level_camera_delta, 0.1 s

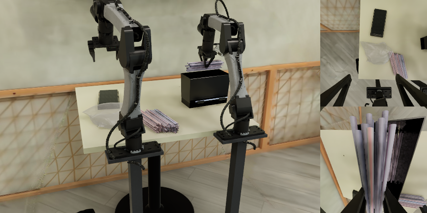R 237 407 1592, -3 98 21, 35 21 -91, 30. L -227 296 1271, -14 89 44, 95 -1 31, 93. Camera 613, 0 37 93, 100 0 0

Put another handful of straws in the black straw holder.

R498500502501500500470 L500500500500500500501
